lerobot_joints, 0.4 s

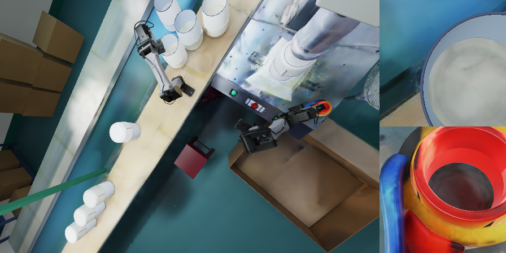R joints -31 70 22 7 2 -1, 278 -475 46, 64 -40 -65, -51 -86 2, 54. L joints 55 52 72 -77 -3 3, 102 485 244, 25 49 -84, 82 -56 -8, 47. Camera -49 -142 968, -18 22 -96, 55 -79 -28
{"right_j1.pos": -30.8, "right_j2.pos": 70.0, "right_j3.pos": 22.4, "right_j4.pos": 7.5, "right_j5.pos": 1.6, "right_j6.pos": -1.4, "right_grip.pos": 58, "left_j1.pos": 55.4, "left_j2.pos": 52.1, "left_j3.pos": 72.4, "left_j4.pos": -76.8, "left_j5.pos": -3.3, "left_j6.pos": 2.5, "left_grip.pos": 51}

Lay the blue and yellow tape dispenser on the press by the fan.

{"right_j1.pos": -31.1, "right_j2.pos": 70.9, "right_j3.pos": 20.4, "right_j4.pos": 9.8, "right_j5.pos": -0.8, "right_j6.pos": -1.5, "right_grip.pos": 14, "left_j1.pos": 59.4, "left_j2.pos": 51.2, "left_j3.pos": 71.6, "left_j4.pos": -73.4, "left_j5.pos": -1.2, "left_j6.pos": 6.5, "left_grip.pos": 50}
